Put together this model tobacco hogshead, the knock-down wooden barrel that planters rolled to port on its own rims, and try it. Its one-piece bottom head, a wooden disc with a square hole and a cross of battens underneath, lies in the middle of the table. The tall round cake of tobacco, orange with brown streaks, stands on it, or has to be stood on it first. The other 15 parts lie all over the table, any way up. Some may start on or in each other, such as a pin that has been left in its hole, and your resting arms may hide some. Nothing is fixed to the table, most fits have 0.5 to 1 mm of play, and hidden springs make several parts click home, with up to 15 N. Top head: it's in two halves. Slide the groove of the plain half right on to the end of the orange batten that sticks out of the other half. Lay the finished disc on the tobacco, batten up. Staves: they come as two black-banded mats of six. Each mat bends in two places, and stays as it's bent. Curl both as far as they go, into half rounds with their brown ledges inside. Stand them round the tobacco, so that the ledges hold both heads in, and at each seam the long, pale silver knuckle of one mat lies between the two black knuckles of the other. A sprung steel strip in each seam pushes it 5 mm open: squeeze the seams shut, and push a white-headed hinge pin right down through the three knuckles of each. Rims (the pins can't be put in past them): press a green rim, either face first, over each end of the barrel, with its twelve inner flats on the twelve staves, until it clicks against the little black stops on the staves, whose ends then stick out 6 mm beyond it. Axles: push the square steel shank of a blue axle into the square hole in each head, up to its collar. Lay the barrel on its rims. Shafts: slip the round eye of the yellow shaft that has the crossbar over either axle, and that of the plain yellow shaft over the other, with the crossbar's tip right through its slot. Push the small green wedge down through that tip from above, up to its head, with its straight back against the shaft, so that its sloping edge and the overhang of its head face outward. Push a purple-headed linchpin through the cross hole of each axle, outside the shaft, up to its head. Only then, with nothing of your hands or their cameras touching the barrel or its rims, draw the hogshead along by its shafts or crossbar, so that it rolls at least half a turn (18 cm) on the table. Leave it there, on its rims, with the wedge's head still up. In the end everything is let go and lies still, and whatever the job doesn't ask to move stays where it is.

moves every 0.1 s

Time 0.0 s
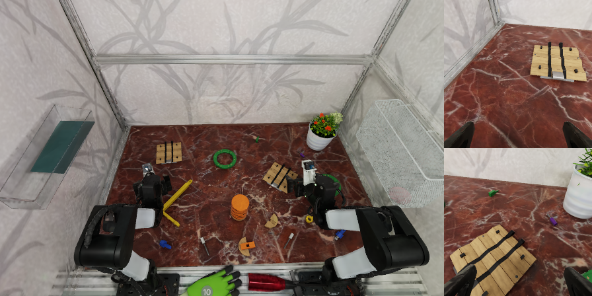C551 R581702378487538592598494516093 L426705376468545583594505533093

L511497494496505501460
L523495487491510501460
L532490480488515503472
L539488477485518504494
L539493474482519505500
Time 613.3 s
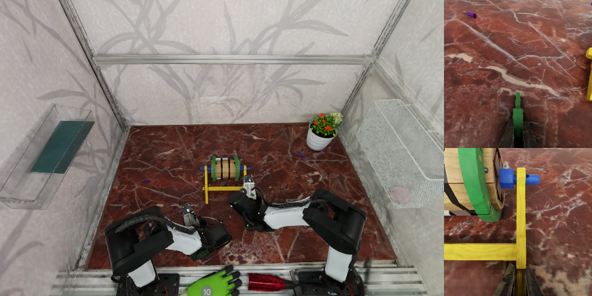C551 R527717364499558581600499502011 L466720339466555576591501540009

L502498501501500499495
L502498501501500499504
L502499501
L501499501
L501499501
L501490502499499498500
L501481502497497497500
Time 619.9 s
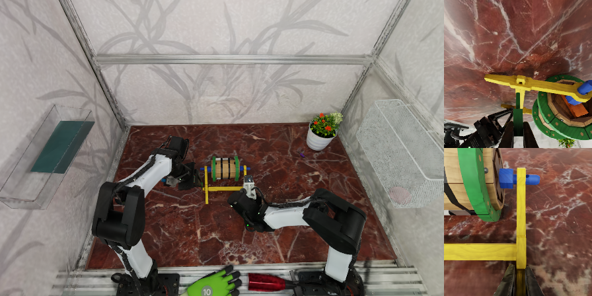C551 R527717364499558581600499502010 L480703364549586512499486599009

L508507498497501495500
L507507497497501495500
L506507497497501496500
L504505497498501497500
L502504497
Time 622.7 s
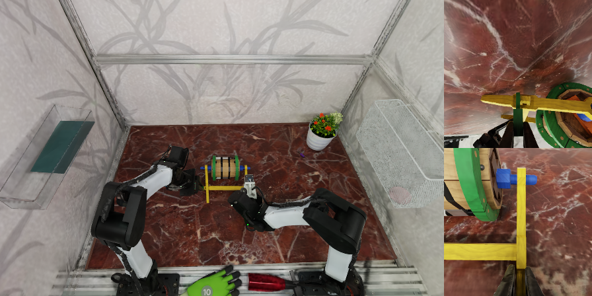C551 R528717364500558582600498501010 L481711364552583520501476597009

R498501499 L516483522513502496500
R497501499 L518481521513503494500
R497501499 L520480520513504493500
R497501499 L523478519513505492500
R497501499 L523478519513505492500
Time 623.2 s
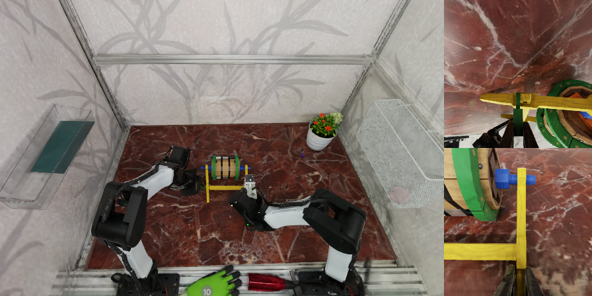C551 R528717364501558582600498500010 L482711365553582520502475597009

R497501499 L519479520512504493500
R497501499 L516480520512503493500
R497501499 L516480520512503493500
R497501499 L507483522511501496500
R497500499 L499486523511499498500
R497500499 L499486523511499499500
R498500500 L497483521511498500500
R498500500 L493480520510497501500
R498500500 L493479515507498501500
L493477512504498501500
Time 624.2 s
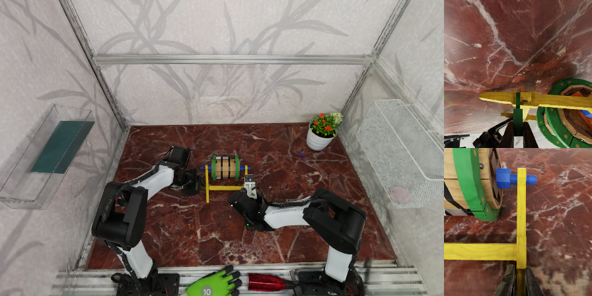C551 R528717364500558581600499501011 L482711364553582519502477597009

L494476511503498501500
L496479510501498501500
R502500501 L498482508499499500500
R502500501 L498485506497499500500
R502500501 L498490504494499500500
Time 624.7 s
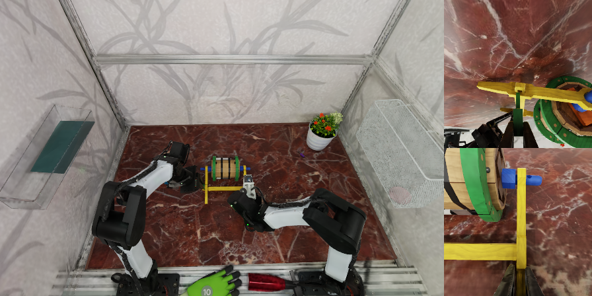C551 R527717364499558581600499502011 L482707365553583516501480598009

R502500501 L498495499493499500500
R502500501 L498500494493499501500
R502500501 L497499493495500501500
R502500501 L497498495496500501500
R502500501 L498498497
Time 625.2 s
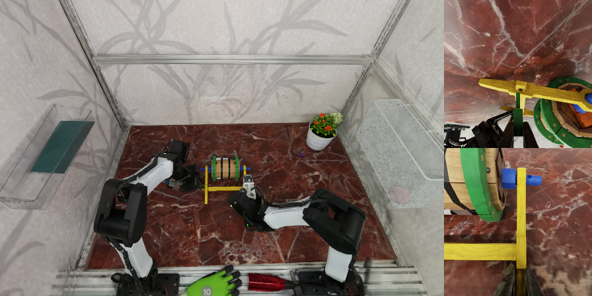C551 R527717364499558581600499503010 L482707364553584512501485599009

R502500501 L498497499
R502500501 L498497500
R502500501 L498498500
R502500501
R502500501
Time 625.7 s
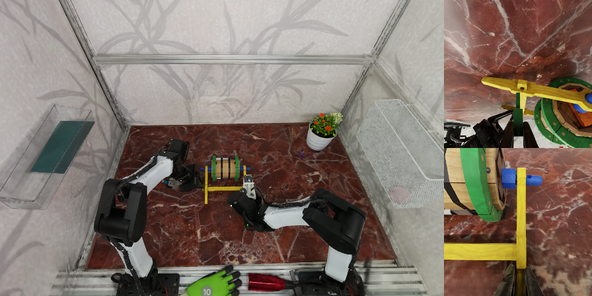C551 R527717364499558581600499502010 L481706364553584511501487599009

R502500501
R502500501
R502500501
R502500501
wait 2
L500502502
L499503503
L499503503
L500501503
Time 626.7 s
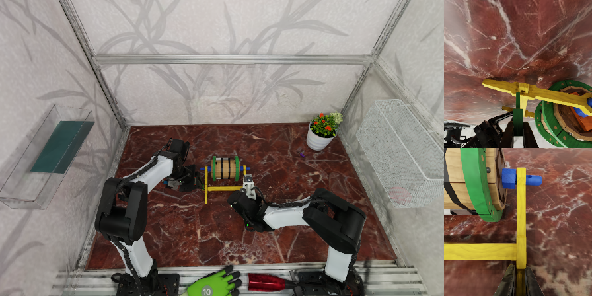C551 R527717364499558581600499502010 L481707364552585510501488599009

L501499503
L501499503
L501499503
L500499502
hold
hold
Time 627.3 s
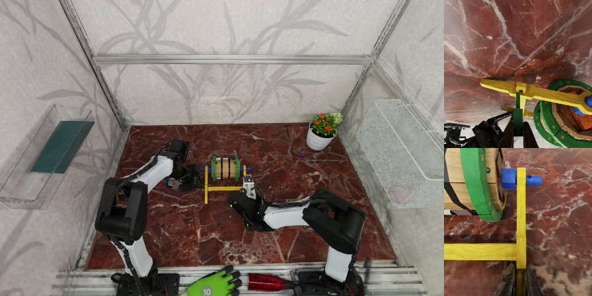C551 R527717364499558581600499502010 L481707365553584511501487599009

hold
L502501500
L503503500
L504504501
L504505500
L504506500
L504505499
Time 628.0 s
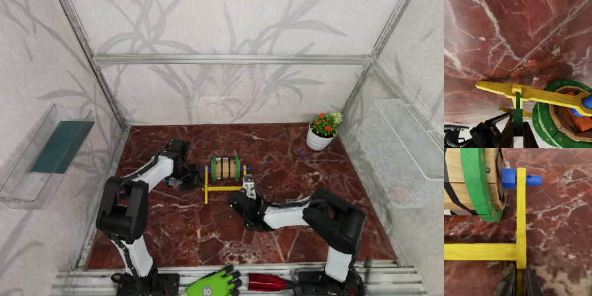C551 R527717364499558581600499502010 L481708366553584512501486599009

L503504501
L501503503
L501503504
L501501505
L502501502503499500500
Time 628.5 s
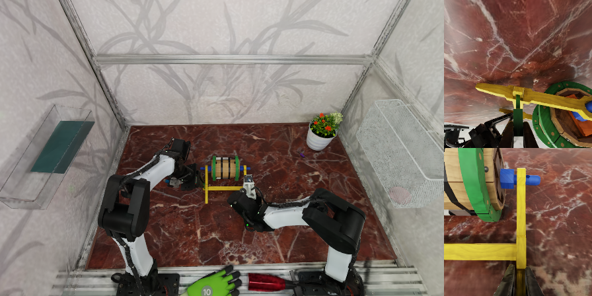C551 R527717364500558582600499501010 L482709366553584510501487599009

L503501501506500500500
L502502500509500500500
L501503499512499500500
L501503499512499501500
L501504499511499501500
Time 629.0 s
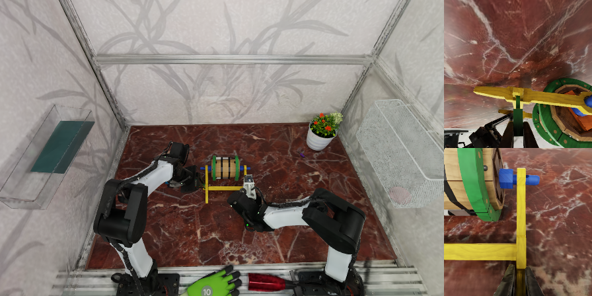C551 R527717364500558582600499501010 L482709366554582518501478598009

L501504499510499502500
L501505499509499501500
L501505498509499502500
L501505498509499501500
L500504498507499502500
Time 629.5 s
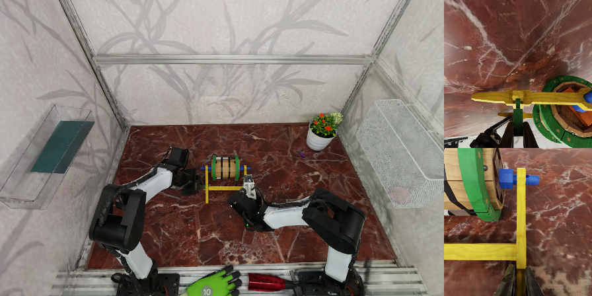C551 R527717364500558582600499501010 L482710366554580525501469595009

L500503498505499502500
L500503499503499502500
L500502498502499501500
L500502498
L500502498
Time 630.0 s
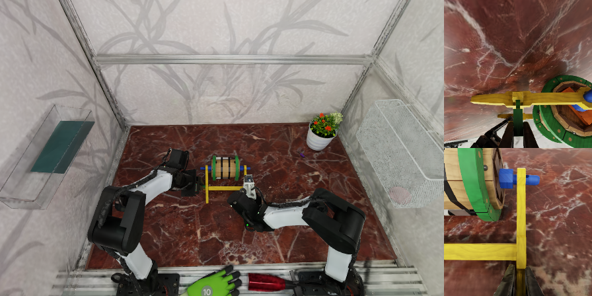C551 R527717364500558582600499501010 L482711366554580527501467594009

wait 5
L499503500
L498505502
L499507503
L499510505
L496513503498499502500
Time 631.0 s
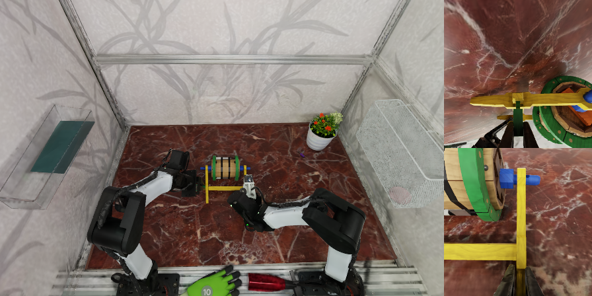C551 R527717364499558582600499502010 L482711366553580528501466594009

L494516502497498503500
L491518500497498505500
L488521499496497506500
L486524497495497507500
L483527496494496509500
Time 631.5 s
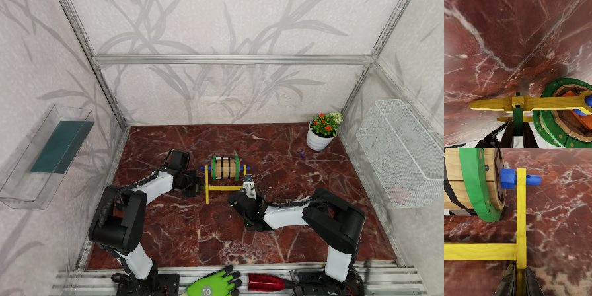C551 R527717364499558581600499502010 L482712366553580529501466594009

L481530494493495510500
L479533493492495512500
L479533493492495512500
L480533493492495512500
L479533493492495512500
L479533493492495512500
L484528494493496510500
L488524495494497508500
L491519496495498506500
L494515498496499504500
L497511499497500502500
L500506501498500501500
L500507501
L500507501
L500507501
L499507501
L499507501
L500507501
L500507501
L499507501
L500506501499500500500
L501505502
L497508501498499502500
L493512500497498504500
L490515499497498505500
L488518498496497506500
L486522496495496507500
L483525495494496509500
L481529494493495510500
L478532492492495512500
L476535491491494513500
L474539489490494515500
L471542488489493516500
L469545486488493518500
L466549485487492519500
L464552484486491521500
L464552483487492521500
L464550484487492520500
L464548484487492520500
L464549484487492520500
L470543486489493518500
L475537487491495515500
L480532489492496513500
L483529492493496510500
L487523494494497508500
L491518496495498506500
L495512498497499503500
L500507501498500501500
L500507501
L499507500
L499507500
L499507500
L499507501
L499507500
L499507500
L499507500
L498504500
L497500500498499501500
L497497499
L497494498498500500500
R498500500 L497494498
R497500500 L496494498
R490498499500498502500 L500493497499501499500
R483496499500496504500 L504491496499502498500
R478495499500494506500 L507489496499503496500
R474494498500493507500 L509488496499504495500
R469492498500491508500 L512486495500505494500
R465491497500490510500 L515484495500506492500
R465491497500490509500 L515484495500506493500
R466491498501490509500 L515485495500506493500
R467490498501490509500 L514485496500506493500
R467490498501490509500 L514485496500506493500
R476493500501494507500 L508488497500504495500
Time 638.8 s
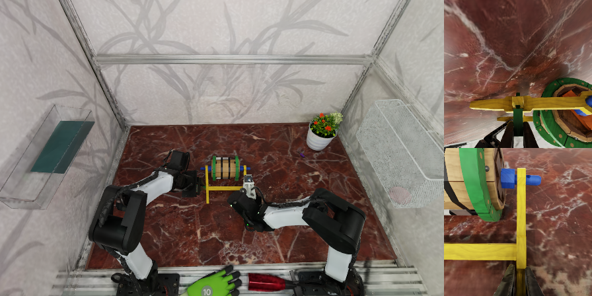C551 R527717364499558581600499502011 L482712366553580528501466594010

R486495502501497504500 L502491499500501497500
R491497502501498503500 L500495501500501498500
R495498503501500501500 L498499502500500499500
R498499502500500501500 L496502503500500500500
R501500503500501500500 L494506505499499501500
R500500502 L489513502498498504500
R500500502 L484521500496496507500
R500500503 L480528497494495510500
R500500503 L475533494492494512500
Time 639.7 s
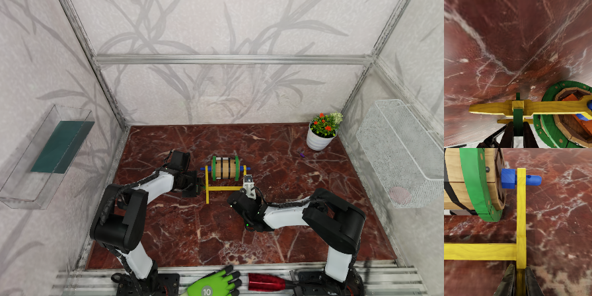C551 R527717364499558581600499502010 L482713366553580528501467594010

R500500503 L472533491491494514500
R500500502 L469537489490493515500
R500500502 L469537489491493515500
R500500502 L469537489491493515500
R500500502 L470537489490493515500
